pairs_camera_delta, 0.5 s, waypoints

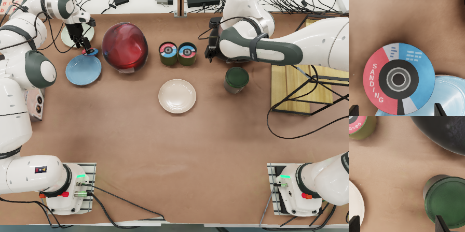R 209 -255 948, 2 32 95, 99 -11 2, 89. L -510 -367 1171, 0 62 78, 77 50 -40, 88. Camera 1038, -2 -32 -95

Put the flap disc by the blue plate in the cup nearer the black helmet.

R: position x=+0 y=+0 z=+0 | L: position x=+0 y=+18 z=+19 rotation rx=+0.2 ry=+0.7 rz=-0.8 grip=+1
